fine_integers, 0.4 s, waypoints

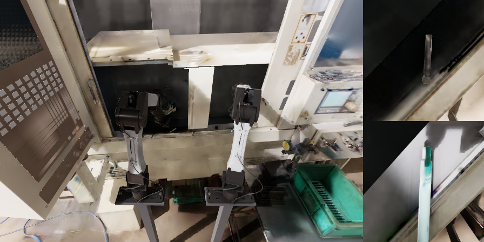R 444 -322 222, 20 -19 -96, -65 -76 2, 31. L 399 110 221, 31 -25 -92, -63 -78 0, 29. Camera -405 5 903, 78 1 -63, 1 -100 -1
44427,-32209,22184,28156,-10442,3871,3145,39873,10953,22083,27793,-9807,5799,2872

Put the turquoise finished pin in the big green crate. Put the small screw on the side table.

45636,-32896,23274,27711,-11047,4616,3100,40732,10068,22617,27360,-10234,6227,2784
